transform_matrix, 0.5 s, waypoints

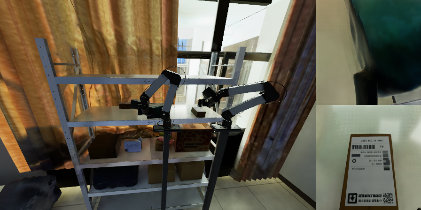R 198 -120 125, 81 6 -58, 6 -100 -2, 91. L 163 387 56, 74 -8 -66, -13 -99 -1, 92. Camera -731 337 449, 94 -4 -33, -4 -100 1
right matrix: 0.582 0.056 0.812 0.198 0.014 -0.998 0.059 -0.120 0.813 -0.023 -0.581 0.125; gripper: 0.091
left matrix: 0.655 -0.125 0.745 0.163 -0.093 -0.992 -0.085 0.387 0.749 -0.014 -0.662 0.056; gripper: 0.092

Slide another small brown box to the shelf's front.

right matrix: 0.583 0.058 0.810 0.198 0.016 -0.998 0.060 -0.120 0.812 -0.022 -0.583 0.125; gripper: 0.092
left matrix: 0.661 -0.108 0.743 0.151 -0.083 -0.994 -0.071 0.399 0.746 -0.014 -0.666 0.096
